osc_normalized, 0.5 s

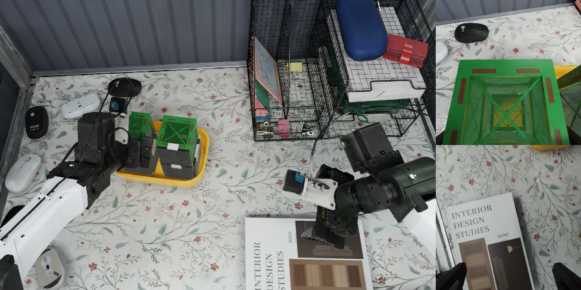R 219 -170 185, 13 44 -89, 96 -29 -1, 89. L 432 205 126, 72 -14 -68, -20 -98 -1, 89. Camera -5 11 864, 49 -1 -87, -5 -100 -1

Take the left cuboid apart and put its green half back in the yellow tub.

[0.002, 0.002, 0.001, 0.003, -0.003, 0.001, -1.00, -0.010, -0.012, -0.009, 0.014, 0.006, -0.011, -0.08]
